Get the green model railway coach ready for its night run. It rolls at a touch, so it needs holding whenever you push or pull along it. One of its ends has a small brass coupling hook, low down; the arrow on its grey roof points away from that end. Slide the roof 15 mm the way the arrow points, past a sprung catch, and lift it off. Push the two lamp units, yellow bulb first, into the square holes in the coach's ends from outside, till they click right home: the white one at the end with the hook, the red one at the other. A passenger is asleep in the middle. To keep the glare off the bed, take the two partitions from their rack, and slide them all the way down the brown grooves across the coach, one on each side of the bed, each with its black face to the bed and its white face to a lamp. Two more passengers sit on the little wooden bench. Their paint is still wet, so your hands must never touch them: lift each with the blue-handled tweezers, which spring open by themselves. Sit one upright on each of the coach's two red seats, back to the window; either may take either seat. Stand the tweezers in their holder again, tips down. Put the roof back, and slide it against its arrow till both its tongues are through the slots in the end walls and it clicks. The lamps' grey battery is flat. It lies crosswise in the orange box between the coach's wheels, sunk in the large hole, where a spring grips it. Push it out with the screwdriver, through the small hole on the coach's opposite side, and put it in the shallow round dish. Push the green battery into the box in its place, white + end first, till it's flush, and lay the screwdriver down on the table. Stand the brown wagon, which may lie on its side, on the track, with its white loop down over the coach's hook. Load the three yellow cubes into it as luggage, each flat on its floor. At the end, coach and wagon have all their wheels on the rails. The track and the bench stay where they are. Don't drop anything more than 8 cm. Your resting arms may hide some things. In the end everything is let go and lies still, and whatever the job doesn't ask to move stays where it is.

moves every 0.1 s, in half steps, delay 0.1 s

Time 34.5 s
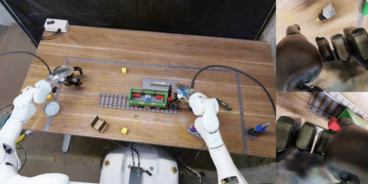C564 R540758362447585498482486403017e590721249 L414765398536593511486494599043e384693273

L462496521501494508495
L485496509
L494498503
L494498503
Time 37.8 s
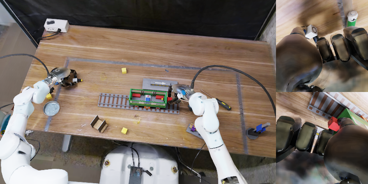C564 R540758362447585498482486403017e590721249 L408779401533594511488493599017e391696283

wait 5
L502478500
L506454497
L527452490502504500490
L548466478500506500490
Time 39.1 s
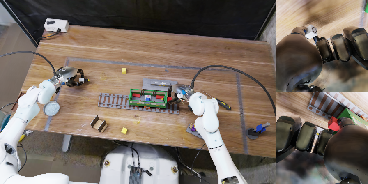C564 R540758362447585498482486403017e590721249 L426767392533594509493492599017e383693271

L623482437500512500490
L623482435500512500490
L621480437500512500490
L623480437500512498490
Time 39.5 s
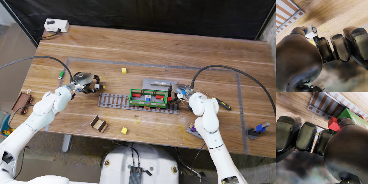C564 R540758362447585498482486403017e590721249 L449763381533594507500492600017e381693265

L619480440500512498490
L615484440500512498490
L590488454500508498490
L569490466500506498490
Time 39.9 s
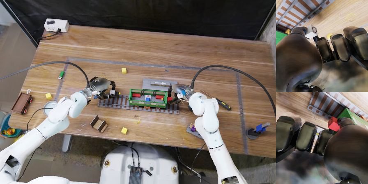C564 R540758362447585498482486403017e590721249 L470760370535594505507492599017e383696264

L535494483
L516496495
hold
hold
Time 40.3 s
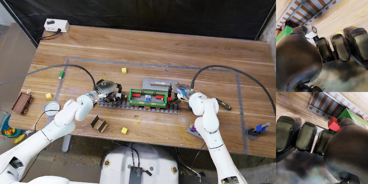C564 R540758362447585498482486403017e590721249 L475759368535594505508492599017e384698264

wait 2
L510500499498494500490
L520500498494486501490
L530498495496492498490
L532496495
L524498498
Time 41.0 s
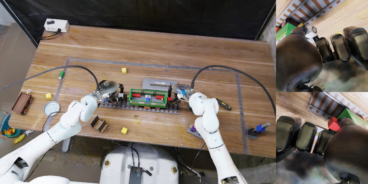C564 R540758362447585498482486403017e590721249 L478760368535594505503494600017e387701265

L524498498
L522498498
L520500496
L518500496
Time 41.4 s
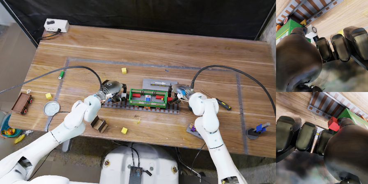C564 R540758362447585498482486403017e590721249 L482760368535594505502494600017e389703266

L516500497
L520500494
L522500494
L516502495
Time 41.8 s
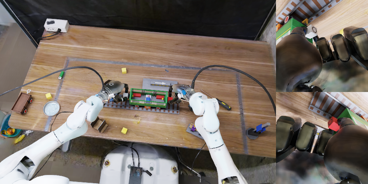C564 R541758362447585498482487403017e590721249 L485759368535594505502494600017e390705266

L506502496
L502502498
L502502498
hold
L504500498
L502500498
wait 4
R500500500500500500526 L500500500500500500527
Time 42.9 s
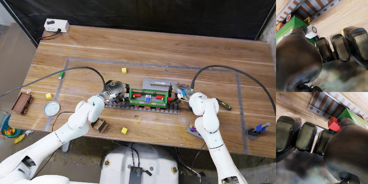C564 R541758362447585498482486403017e590721249 L485759368535594505502494600017e390705267

R500500500500500500526 L500500500500500500527
R514478499500500500517 L486478501500500500517
R530454499 L470454507
R540444501 L461442511
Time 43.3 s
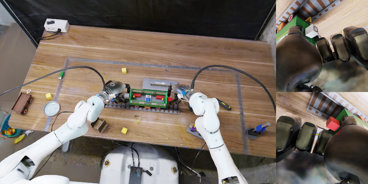C564 R541755361446584496483485403036e591721249 L484756367535594503503495600037e389703267

R540444503 L463446511
R526466504e527482506 L477470508
R515484507e518486504 L489488507
R508496503 L496500500
